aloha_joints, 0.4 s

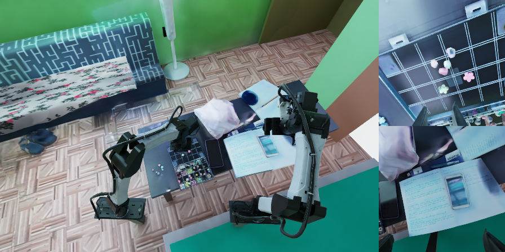R joints -12 78 99 -84 -6 -11, 278 -349 311, 47 1 -88, 2 -100 0, 92. L joints -43 117 89 -60 0 -45, 285 42 53, 3 -2 -100, 3 -100 2, 24. Camera -142 -20 993, 52 2 -85, 3 -100 -1
[-0.757, 2.043, 1.553, -1.054, -0.005, -0.783, 0.26, -0.211, 1.358, 1.731, -1.474, -0.106, -0.200, 1.00]

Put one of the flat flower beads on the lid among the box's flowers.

[-0.768, 2.058, 1.538, -1.034, 0.004, -0.790, 0.25, -0.211, 1.358, 1.731, -1.474, -0.106, -0.200, 1.00]
